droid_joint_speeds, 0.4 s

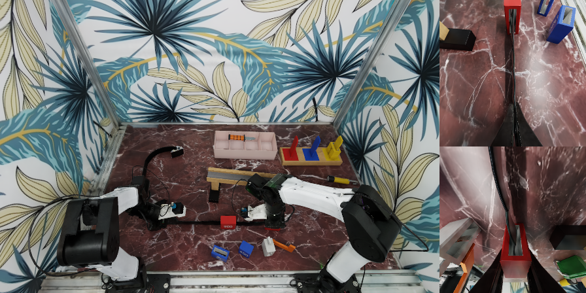R joints 41 95 58 -60 8 -41, 196 -156 43, -2 -17 -98, 99 -11 0, 30. L joints 4 88 37 -42 41 96, 204 208 28, -2 -66 -75, -100 3 0, 3. Camera -116 55 865, 63 -1 -77, -1 -100 1

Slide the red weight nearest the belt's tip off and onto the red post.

[0.00, -0.02, -0.01, -0.01, 0.00, 0.00, 1.00, 0.00, 0.00, 0.00, 0.00, 0.00, 0.00, 1.00]
